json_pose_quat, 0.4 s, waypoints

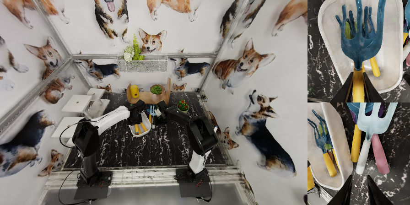R 342 -84 63, 14 41 -90, 18 -91 -39, 33. L 333 71 96, 18 5 -98, 23 -97 -1, 19. Camera -50 -55 790, 65 -2 -76, -3 -100 0
{"right": {"position": [0.342, -0.084, 0.063], "rotation": [0.205, -0.972, -0.072, -0.088], "gripper": 0.033}, "left": {"position": [0.333, 0.071, 0.096], "rotation": [0.015, -0.989, -0.113, -0.094], "gripper": 0.019}}

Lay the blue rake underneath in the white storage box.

{"right": {"position": [0.343, -0.071, 0.030], "rotation": [0.203, -0.972, -0.057, -0.100], "gripper": 0.032}, "left": {"position": [0.333, 0.071, 0.062], "rotation": [0.014, -0.987, -0.122, -0.105], "gripper": 0.000}}
